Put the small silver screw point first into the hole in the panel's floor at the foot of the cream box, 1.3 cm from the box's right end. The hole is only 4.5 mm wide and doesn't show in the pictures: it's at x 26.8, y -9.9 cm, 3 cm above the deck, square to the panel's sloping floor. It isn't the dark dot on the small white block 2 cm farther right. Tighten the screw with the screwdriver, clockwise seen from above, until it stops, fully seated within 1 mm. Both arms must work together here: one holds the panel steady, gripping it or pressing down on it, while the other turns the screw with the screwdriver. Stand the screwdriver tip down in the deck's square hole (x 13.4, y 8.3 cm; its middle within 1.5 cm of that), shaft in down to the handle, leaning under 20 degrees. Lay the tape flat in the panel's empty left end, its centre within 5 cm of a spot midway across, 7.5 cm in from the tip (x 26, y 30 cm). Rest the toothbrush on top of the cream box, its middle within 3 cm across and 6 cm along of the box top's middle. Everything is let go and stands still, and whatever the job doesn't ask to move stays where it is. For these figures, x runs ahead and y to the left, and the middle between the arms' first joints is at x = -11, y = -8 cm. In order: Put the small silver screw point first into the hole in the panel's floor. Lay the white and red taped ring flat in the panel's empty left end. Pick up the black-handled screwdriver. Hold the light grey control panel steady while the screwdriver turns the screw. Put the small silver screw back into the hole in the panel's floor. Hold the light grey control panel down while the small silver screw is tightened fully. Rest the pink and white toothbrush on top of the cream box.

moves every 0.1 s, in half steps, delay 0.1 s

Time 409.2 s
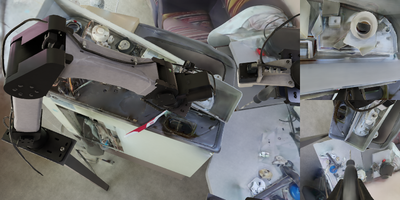C564 R565614309487597519505482598023 L521666328522592534589496454007

L492490525507500509500
L492490525507500509500
L492490523507498509500
L491492521508498506500
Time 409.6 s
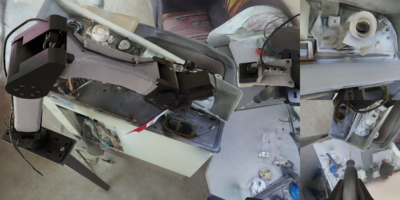C564 R565614309487597519505482598023 L521666329521592534589497454007

L490494515507498504500
L489496511505500505500
L490496509505498505500
L494496508
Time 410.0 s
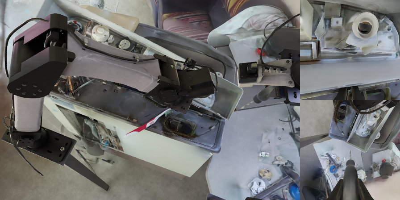C564 R565614309487597519505482598023 L520666330519592535589499453007

L497496505
hold
hold
hold
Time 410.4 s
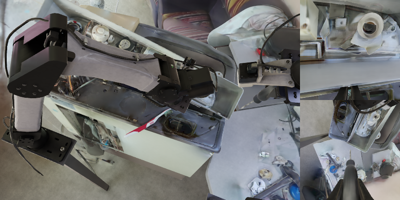C564 R565614309487597519505482598023 L520665331518591537589501454007

hold
L507500502
L510498506
L515500508
L517502510
L517504510
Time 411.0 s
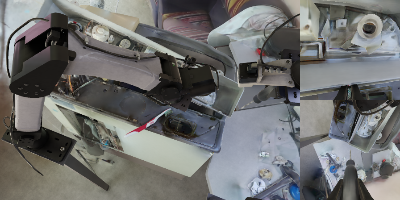C564 R565614309487597519505482598023 L520664332517591538589502455007

L517506508
L513506503
L508506498
L505508495496504499500
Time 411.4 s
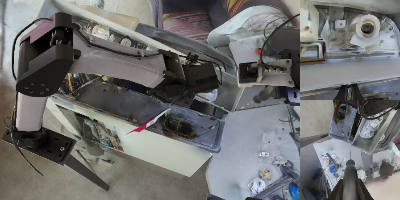C564 R565614309487597519505482598023 L522664334517591539590502456007

L505508495496504499500
L505508495496504499500
L505508495496504499500
L505508495
L505508495
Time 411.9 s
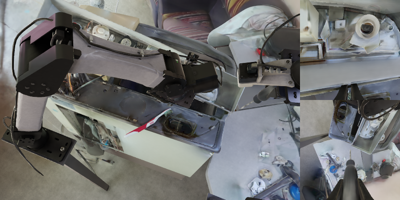C564 R565614309487597519505482598023 L522664335517591539590502455007

L505506495
L504506493
L504504493
L505502495
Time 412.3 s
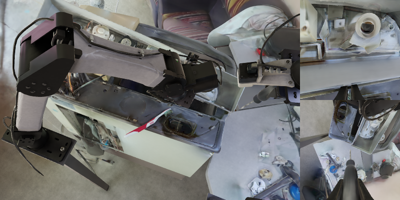C564 R565614309487597519505482598023 L522665335517591538589502455007

L505502495
L503502495
L501502496
L499500496
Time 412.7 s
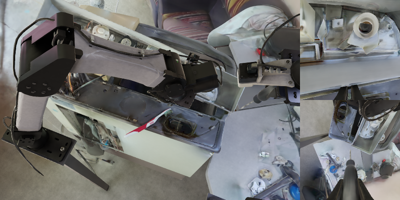C564 R565614309487597519505482598023 L523665334518591537589501455007

L499500496
L499500496
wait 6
L490496478
L480488460496496501500
L468486447487484497500
L459478437476472496500
L454470438469462494500
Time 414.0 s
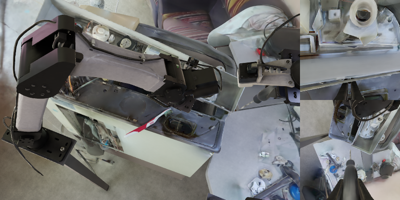C564 R565614309487597519505482598023 L522666330518592535590499457007

L448464442465456493500
L445468445461454494500
L443474445459454495500
L444480449460452497500
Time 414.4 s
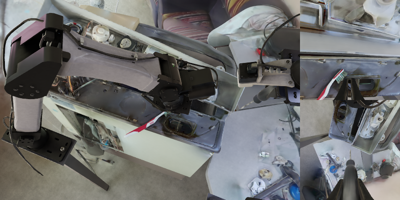C564 R565614309487597519505482598023 L519664324517596524596489475007

L446482455458452497500
L447482461458452497500
L447482467458452497500
L447482473458452497500
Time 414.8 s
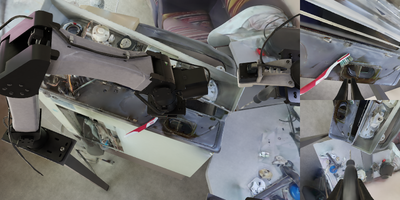C564 R565614309487597519505482598023 L514664317516598509599484497007

L451482474457452495500
L453484474457452495500
L459484474459452493500
L464484477458452491500
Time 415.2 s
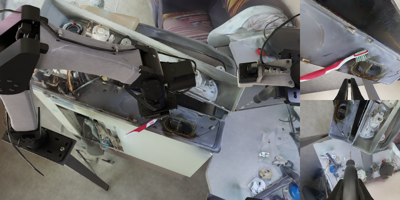C564 R565614309487597519505482598023 L507665315516599495596486522007

L468486482457452489500
L464492491459452489500
L461498501459454489500
L473492499468466490500
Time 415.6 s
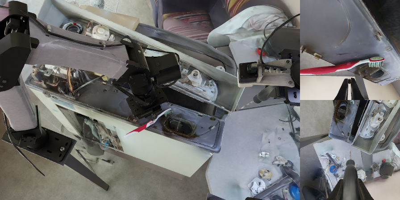C564 R565614309487597519505482598023 L503666315520597484590488543007

L480494502474474491500
L487494499480482489500
L482498501483484490500
L482498501485486492500
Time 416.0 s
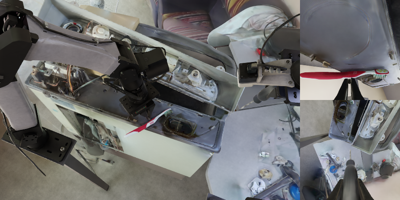C564 R565614309487597519505482598023 L498670317526594476581493558007

L489490499488490493500
L493488496490494493500
L493492496492496494500
L489498497493496496500
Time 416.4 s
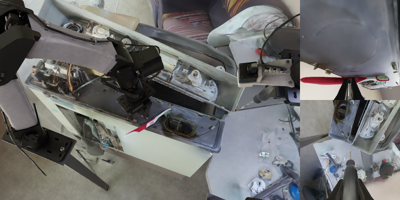C564 R565614309487597519505482598023 L497672319528592474579493561007

L486502496493496498500
L488502495493498498500
L488500493493498498500
L490498493491498498500
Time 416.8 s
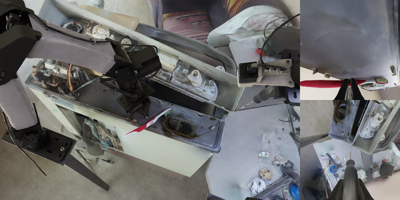C564 R565614309487597519505482598023 L496673320530592474578492562007

L489496491492500500500
L489496489492500500500
L489496489492500502500
L489496489492500500500
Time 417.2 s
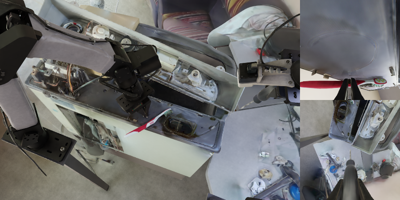C564 R565614309487597519505482598023 L496673320530592474578492562007

L489496491494500502500
L490498493
L494496493
L495496495
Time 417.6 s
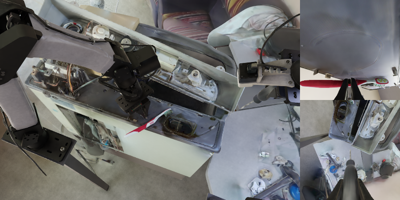C564 R565614309487597519505482598023 L496673319531591472578493563007

L493496496
L493496498
L495496497
L500494500
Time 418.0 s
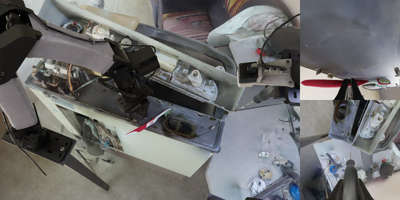C564 R565614309487597519505482598023 L495673319530591471578494563007

L500498500
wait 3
L502504499
L502508499499500502500
L501512502
L500516500497500505500
L500520500497500505500
L502524499496500507500
L500524500496500507500
L502522501498500507500
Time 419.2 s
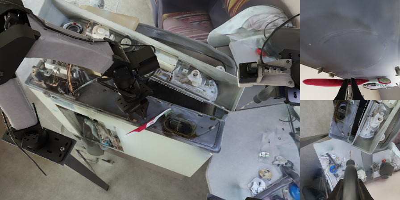C564 R565614309487597519505482598023 L495673319529591471578495563007

L502518501
L505516503
L505516503
L505516503
L505512503
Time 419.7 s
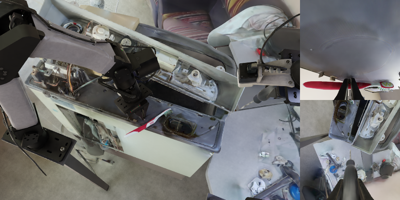C564 R565614309487597519505482598023 L494674318528591470578496563007

L503510503
L502510501
L501510502
L499510502
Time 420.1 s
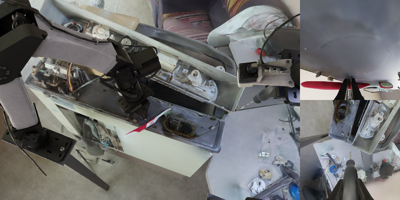C564 R565614309487597519505482598023 L495674319528591470578497563007

L497510503
L497510503
L497510503
L497510503
L499510502
L496510501
L497510503501500502514
L497510503
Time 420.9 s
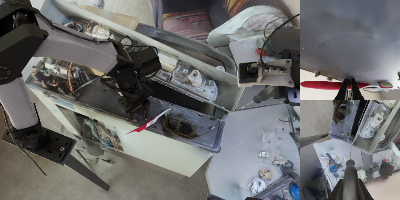C564 R565614309487597519505482598023 L495674319528591469578497563009

L497510503501500502496
L497510503502500501494
L494510502501500504495
L489510499
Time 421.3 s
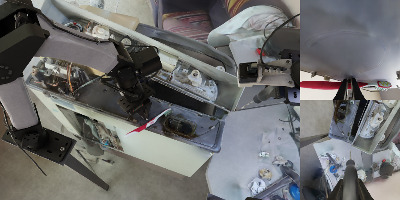C564 R565614309487597519505482598023 L496674319529590469578496562010

L489508499
L487508497
L487510497
L487508497
L487508497
L487508497
L487508497
L487508497
L487510497
L487508497
L487508497
L487508497
L487508497
L487510497
L487508497
L487508497
L487508497
L487508497500498506495
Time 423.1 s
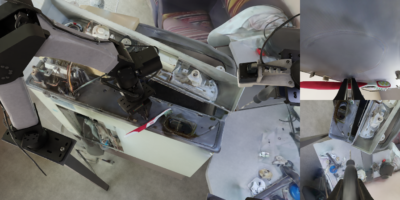C564 R565614309487597519505482598023 L497674319530590469578496562008

L487510497500498506495
L487510497500500506495
L487508497500498506495
L487508497500498506495
L487508497500498506507
L487508497500498506500
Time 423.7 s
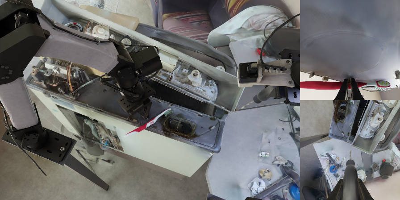C564 R565614309487597519505482598023 L497674319530590469578495562007

L487508497500498506500
L487508497500498506500
L487508497500498506500
L487508497500498506500
L487508497500498506500
L487508497500498506500
L487508497500498506500
L485508500500498506500
L485508500500498506500
L487508497500498506500
L487508497500500506500
L489494497502500501500
L491478496505500496500
L505458488513504486500
L520438482522506475500
L544420473530512465500
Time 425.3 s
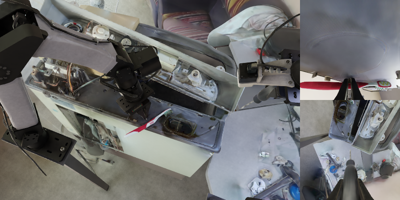C564 R565614309487597519505482598023 L496674319530591470578495562007

L573406471534514451500
L586408480536512444500
L584416487536510444500
L582420498536510442500
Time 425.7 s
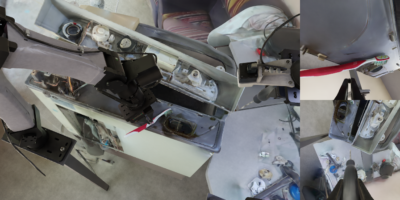C564 R565614309487597519505482598023 L501667312539590481582475551007

L586418503535510438500
L585414505536512436500
L588408504537514433500
L590402504539518431500
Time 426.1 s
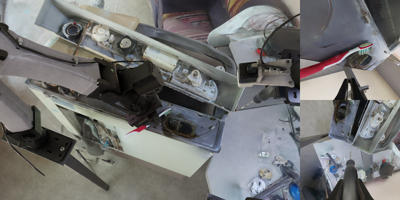C564 R565614309487597519505482598023 L507665311551585489580458543007

L592396503540518428500
L594392503540518427500
L596390500540520427500
L598388501540520427500
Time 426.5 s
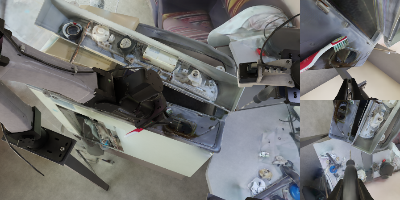C564 R565614309487597519505482598023 L516661311568573498571434526007

L598394501540520428500
L596402500539518433500
L589402498536518436500
L581398498531516439500
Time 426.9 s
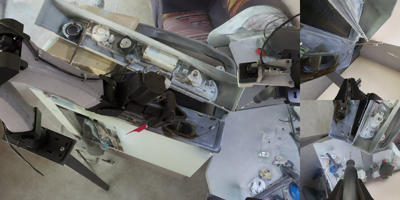C564 R565614309487597519505482598023 L525657312581559501558420511007

L563398497523512448500
L559396496519510451500
L557396496518510453500
L557402494517510456500
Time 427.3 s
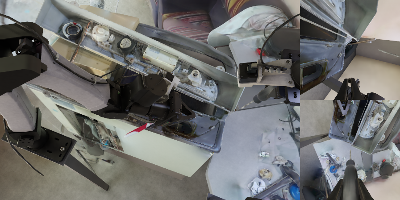C564 R565614309487597519505482598023 L531656312588548502548412499007

L555400495517510456500
L557396494517510456500
L557394494514510454500
L554394493515510456500
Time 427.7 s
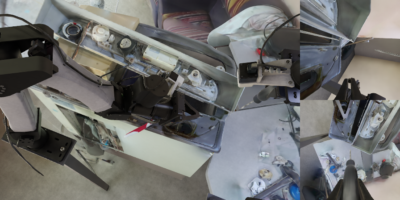C564 R565614309487597519505482598023 L534655313590544502544410494007

L548398493513510459500
L542400492510510462500
L537404492509508464500
L535406490507508465500
